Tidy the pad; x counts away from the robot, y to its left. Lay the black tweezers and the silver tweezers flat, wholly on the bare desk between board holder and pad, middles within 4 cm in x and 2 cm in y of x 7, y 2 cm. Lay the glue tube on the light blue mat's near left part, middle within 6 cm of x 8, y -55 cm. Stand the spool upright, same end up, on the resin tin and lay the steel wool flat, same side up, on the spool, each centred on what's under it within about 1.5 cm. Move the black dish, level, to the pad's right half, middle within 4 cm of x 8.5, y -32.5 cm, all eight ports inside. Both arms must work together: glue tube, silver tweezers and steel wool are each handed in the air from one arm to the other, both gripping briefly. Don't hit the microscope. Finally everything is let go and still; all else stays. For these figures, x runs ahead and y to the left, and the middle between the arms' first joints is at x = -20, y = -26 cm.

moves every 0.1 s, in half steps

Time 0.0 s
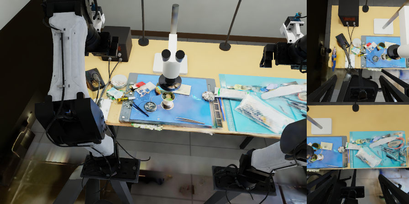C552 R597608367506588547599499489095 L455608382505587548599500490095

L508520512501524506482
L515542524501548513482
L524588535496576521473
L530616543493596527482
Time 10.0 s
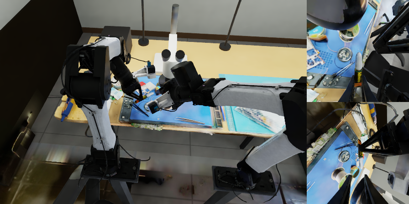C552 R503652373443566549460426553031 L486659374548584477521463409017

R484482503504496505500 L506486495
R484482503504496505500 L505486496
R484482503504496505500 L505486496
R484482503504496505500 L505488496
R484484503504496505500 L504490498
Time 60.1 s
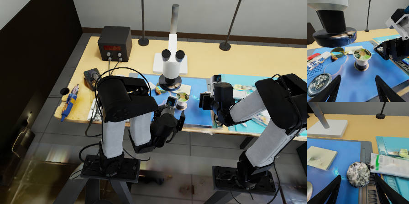C552 R563678393501556583600499499075 L521669370540526588591502458077

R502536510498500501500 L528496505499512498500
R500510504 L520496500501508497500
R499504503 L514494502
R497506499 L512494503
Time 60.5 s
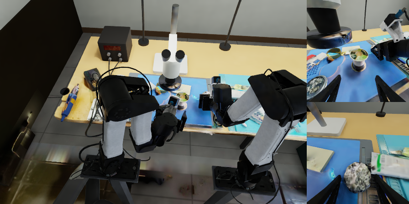C552 R564680394501555583600500499075 L522669370543527586589502455077

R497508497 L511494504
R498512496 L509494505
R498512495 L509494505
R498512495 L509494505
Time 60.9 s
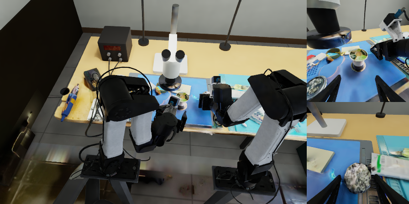C552 R564679394501555584600500499075 L523669370543527586589502454077

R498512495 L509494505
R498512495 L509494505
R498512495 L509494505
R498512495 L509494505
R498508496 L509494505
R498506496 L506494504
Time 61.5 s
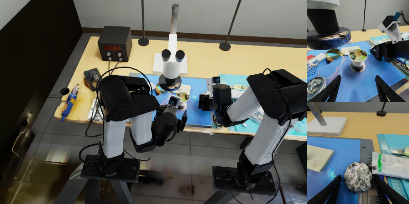C552 R564680394501556583600500499075 L523669370544527586589502454077

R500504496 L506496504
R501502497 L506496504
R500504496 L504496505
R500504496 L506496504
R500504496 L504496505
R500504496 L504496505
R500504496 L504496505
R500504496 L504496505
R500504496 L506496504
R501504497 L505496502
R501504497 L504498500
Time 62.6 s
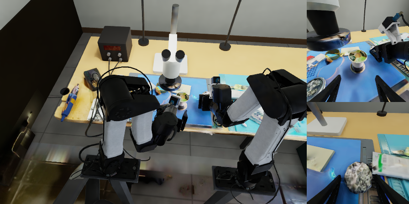C552 R563680394500556583600500499075 L523669370544526586589501454077

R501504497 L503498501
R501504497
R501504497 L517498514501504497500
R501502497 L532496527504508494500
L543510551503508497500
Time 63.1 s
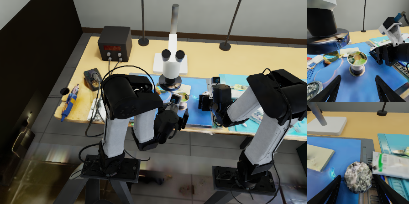C552 R563681394500556583600500499075 L526669373545526586589501454077

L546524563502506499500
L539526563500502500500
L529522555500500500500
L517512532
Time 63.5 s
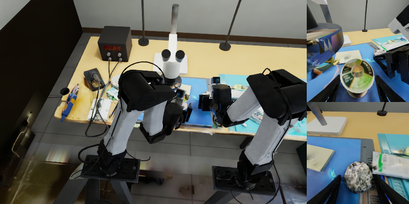C552 R563681394500556583600500499075 L530674384543526587589501455077

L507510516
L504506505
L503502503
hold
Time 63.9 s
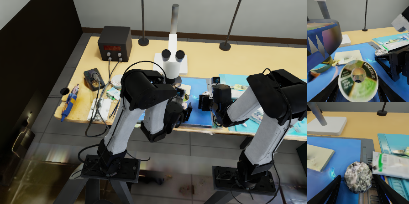C552 R563681394500556583600500499075 L531675385543526586589502455077

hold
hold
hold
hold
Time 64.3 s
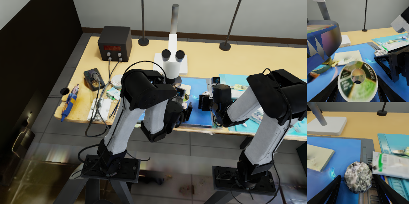C552 R563681394500556583600500499075 L531675386544526586589501454077

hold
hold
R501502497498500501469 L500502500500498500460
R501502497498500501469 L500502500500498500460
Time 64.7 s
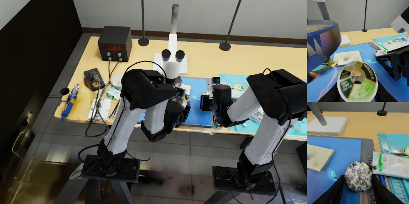C552 R563681394500556583600501500056 L531675386544526586589501454051

R502502499497500499483 L500500500500498500460
R500502500499500498494 L499500498498500501460
R500502500499500498494 L499500498498500501460
R500500500499500498494 L499500498498500501460
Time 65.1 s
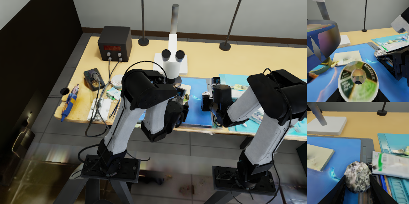C552 R563681394500556583600501499050 L531675386544526586589501454042

R495500494495494498504 L490500492496496502490
R490500487489488496500 L478502486495494504490
R470486472490462493500 L457492478495488504490
R453474458494438492500 L434482475497480503490
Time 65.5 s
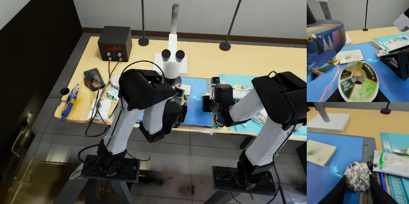C552 R562679391494559581600499507050 L528675384542527587590502456042

R435460439504406489500 L408476480498470501490
R422454428512382488500 L390470490502464499490
R421466417515370489500 L381472503501462497490
R422478408516366491500 L377474514503462497490
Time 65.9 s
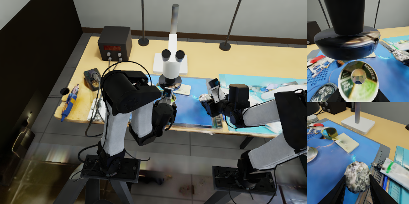C552 R557673384465557575589494546050 L516671382532528591594503466042

R426496399514368492500 L379478528503462497490
R428498399513372494500 L386482534503464497490
R429486409514378496500 L392482546503466497490
R434488411509384496500 L397484553503468497490
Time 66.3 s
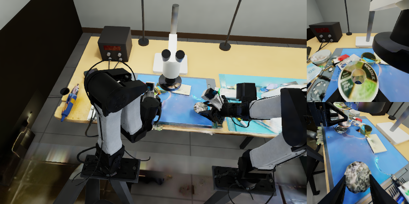C552 R551673372433558547549486586050 L496668389512527596599502487042

R434482420506390495500 L399492558500472500490
R433476425502394495500 L405500562496476502490
R435470448502416499500 L412498572496478502490
R443468471502440504500 L419500578495480502490
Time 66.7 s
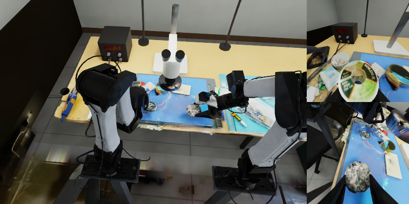C552 R541670367422562512497477597050 L475667401490526596600501510042

R464480474496464506500 L425502582495482502490
R477488478494480507500 L426500584495482502490
R487490480493490508500 L433494585498484501490
R488490483491494509500 L437486585502484499490
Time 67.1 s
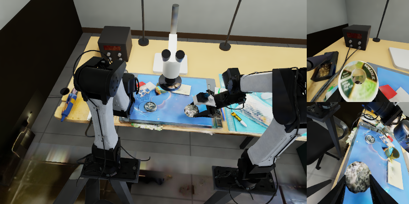C552 R539669366422562505488476596050 L461665416477526594597501523042

R487490486491494509500 L456502564504490500490
R488490488491494509500 L470520542504494500490
R486490489493496508500 L487538515498498501490
R487490490493496508500 L495530504498500501490
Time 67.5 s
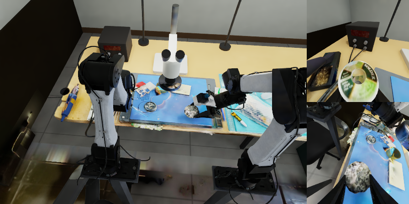C552 R539669365422562505487476596050 L455671422473528592596502528042

R488488492493496508500 L501502506
R488488492493496508500 L501496506
R488490492493496508500 L500494504
R486488493493496508500 L500496504
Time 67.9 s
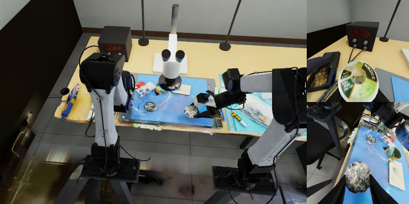C552 R539669365422562504487477596050 L455671422473527592596502527042

R486488493493496510500 L502496504
R486488493493496508500 L502496504
R486488493493496508500 L502494504
R486488493493496508500 L502494504
R488488492493496508500 L502496504
R488488492493496508500 L502494504
R489490494494496507500 L502494504
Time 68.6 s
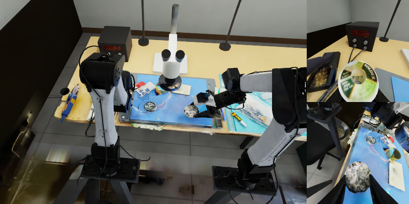C552 R539668365421562504486477596050 L455671422473527592596502527042

R490494493494498507500 L502494504
R490494493494498507500 L502494504
R491494495494498507500 L502494504
R491494495494498507500 L502496504
R491494495496498506500 L501496502
R491494495496498506500
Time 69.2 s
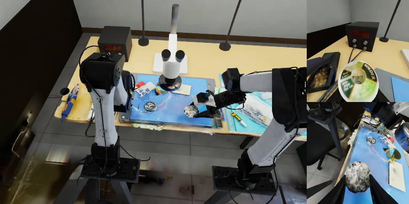C552 R539668365421561503486477596050 L456671423473527593596502527042

R491494495496498506500 L501496502
R491494495496498506500 L501496502
R491494495496498506500 L501496502
R491496495495498504500 L501496502
R494498496 L501496502
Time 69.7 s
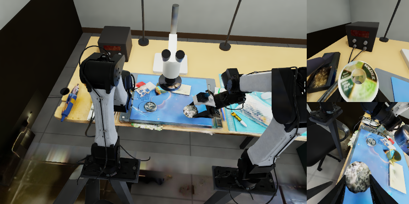C552 R538668365420560502486478597050 L456671423473527593596502527042

L501496502
hold
hold
hold
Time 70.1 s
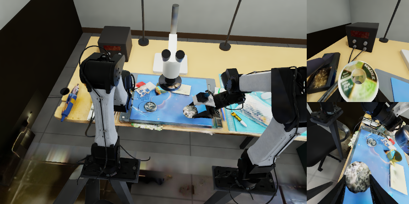C552 R538668364420560502486478597050 L456670423473526593596502527042

hold
hold
hold
hold
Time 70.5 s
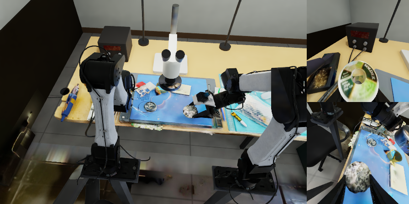C552 R538668364420560501486479597050 L456670423473526593596501527042

L500500500500500500534
L500500500500500500534
L500500500500500500531
L501504497
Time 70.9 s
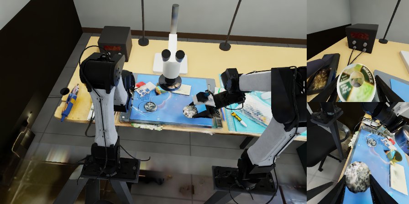C552 R538668364420560501486479597050 L456669423473525593596501527075

L500506496
L500506496
L500506496
L501506482497498499500
L500504467497494499500
L510494443497498499500
L521478429502502499500
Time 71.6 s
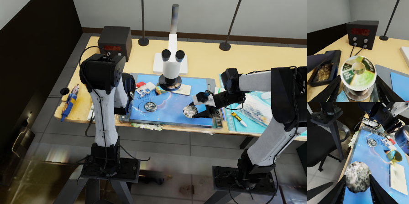C552 R538668364420560501486479597050 L457671418474528592596503527076

L555458432507528501500
L582456439508554503500
L607468436506584508500
L627476432505606511500
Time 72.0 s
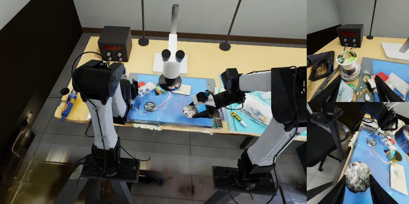C552 R538668364420560501486479597050 L467666408497526597600504502076

L631490421504616514500
L629496411506618513500
L630500400510616513500
L633500390512616512500
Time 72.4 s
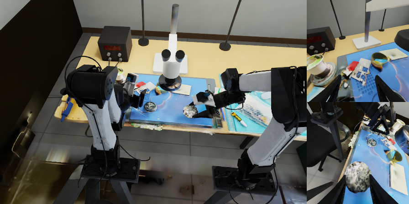C552 R538668364420560501486479597050 L484667397545526585587510451076

L633496386517610510500
L629496383519606507500
L629498381515594504500
L630500380512586501500
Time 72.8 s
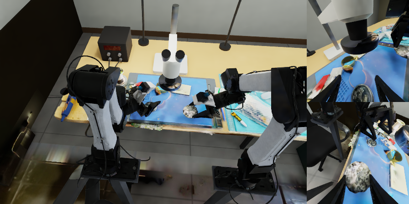C552 R538668364420560501486479597050 L503665383580522556553519417076

L628500384509576500500
L619500390506568499500
L593498410504552498500
L569500430502540499500
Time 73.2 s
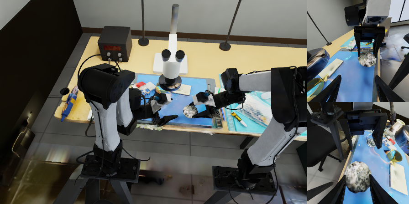C552 R538668364420560501486479597050 L521665367594520526522523405076

L534502458498522501500
L515504476498512501500
L503506488496506500500
L501506488494504501500
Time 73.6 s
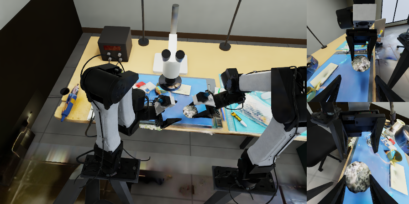C552 R538668364420560501486479597050 L524665364596519521517524404076

L501506488494504501500
L501504488496504500500
L501504488496504500500
L501504488496504500500
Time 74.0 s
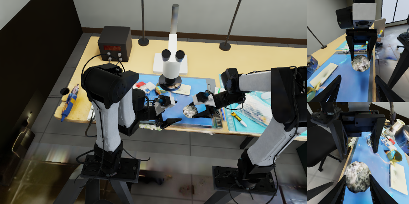C552 R538668364420560501486479597050 L524665364596519521517524404076

L501504488496504500500
L501504488494504501500
L501504488494504501500
L501506488494504501500
L501506488494504501500
L501506488494504501500
L501506488494504501500
L501504488494504501500
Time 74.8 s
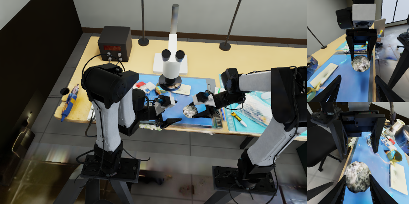C552 R538668364420560501486479597050 L524665364596519521516524404076

L501506488495504502500
L501506488495504502500
L500504491495502502500
L501502493
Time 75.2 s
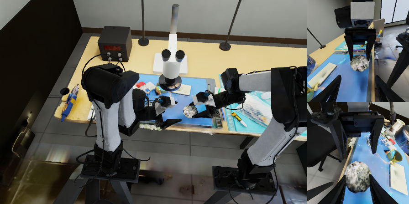C552 R538668364420560501486479597050 L524666363596520520515523404076

L499500494
L499500494
L499498494
L499498494
L500498496
L499500494
L499500494
L514496507499498498500
L529494520503492497500
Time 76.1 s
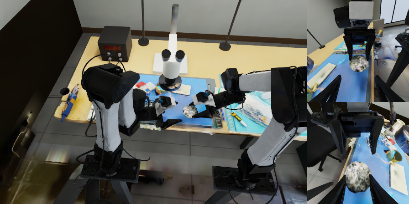C552 R538668364420560501486479597050 L526666363596519519515523404076

L551504521501494497500
L561514519500496500500
L547512512498496501500
L527508507498496501500
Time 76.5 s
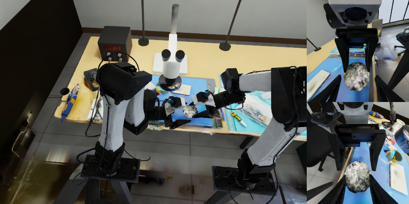C552 R538668364420560501486479597050 L535668364597519517512523404076

L508504507498494501500
L501502506498494501500
L501500506
L501500506
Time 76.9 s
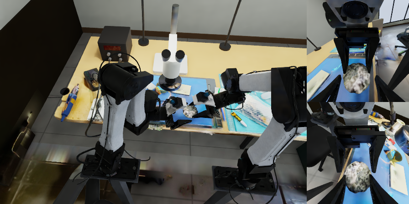C552 R538668364420560501486479597050 L535668364596520517513523404076

L500500504
L501500506
L500500504
L500500504
L500500504
L500500504
L500500504
L500500504
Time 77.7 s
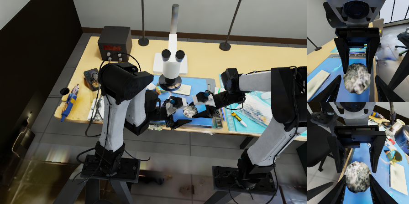C552 R538668364420560501486479597050 L535668364596520518513523404076

hold
hold
L499500503498498501468
L499500503498498501468
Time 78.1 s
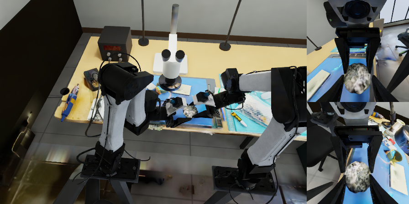C552 R538668364420560501486479597050 L535668364596520518514523404062

L501500502498498501482
L500500500498500501495
L500500500498500501494
L500500500498500501494
L500500500498500501504
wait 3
R501500502500500500527
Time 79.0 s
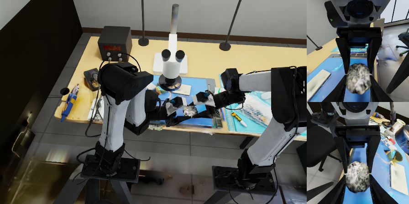C552 R537668364420560501486479597055 L535668365596520519514523404050

R501500502500500500527
R500500500500500500516
L500494500
L502494499
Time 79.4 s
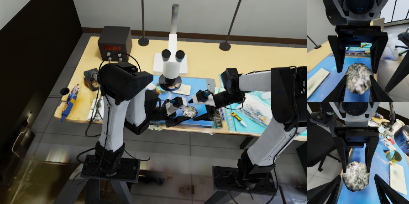C552 R537668365420560502486478597076 L535669364596521519514522403050

L500494500
R514488487496496500500 L500494500
R528474479494494501500 L500494500
R559464480490506498500 L488494508501492497500
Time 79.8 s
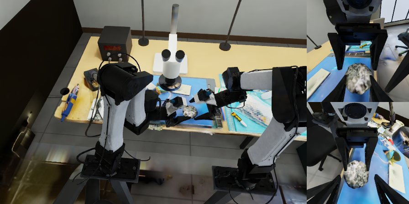C552 R540666365420560501486479597076 L535669364596521519514522403050

R585458484488520492500 L476494515501486497500
R605462475471550489500 L434498538495466498500
R613464469457576487500 L398502561493450499500
R619470466452590486500 L367500586489430500500
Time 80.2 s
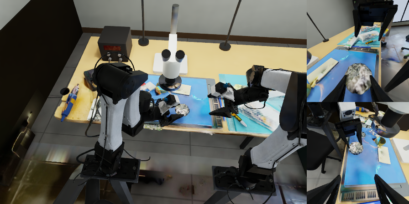C552 R557658366424562519514487598076 L525670370591524533530517406050

R618478465452594486500 L359496596487424501500
R591486474465572490500 L355486602488416499500
R565492479477550493500 L350488605484412498500
R533504481483526497500 L347492604481406497500
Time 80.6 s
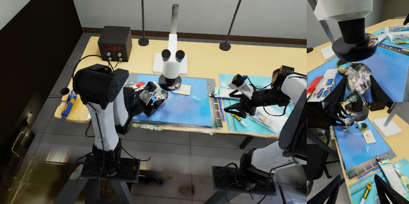C552 R571653365437568538548496588076 L503666387570524568567513427050

R516508482486514498500 L343488603480400496500
R507510481488508497500 L342486602484396494500
R503510483490504498500 L335482602486390493500
R504508485492504497500 L332480595488386492500
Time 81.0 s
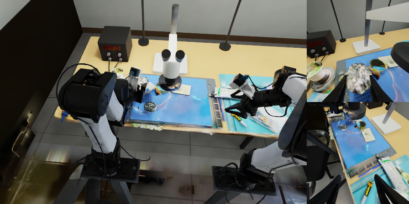C552 R572653364438568538550498586076 L482660403531526591594507466050

R504508485494502496500 L331476587491384491500
R504508485494502496500 L350470581499394492500
R504508485494502496500 L365468576506406493500
R504508485494502496500 L400500556505432496500
